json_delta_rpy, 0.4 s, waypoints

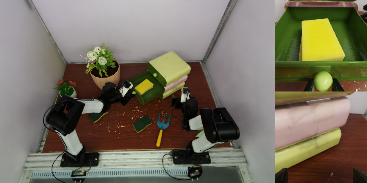R 356 -296 93, 94 0 -34, 1 -100 4, 89. L 364 16 114, 47 -79 -40, -86 -52 2, 23. Camera -157 -12 920, 56 -1 -83, -2 -100 -1

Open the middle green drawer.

{"right": {"position": {"x": 0.1, "y": 0.0, "z": 0.2}}, "left": {"position": {"x": 0.0, "y": 0.7, "z": 3.6}, "rotation": {"roll": 0.5, "pitch": -0.5, "yaw": 0.5}, "grip": 0.25}}
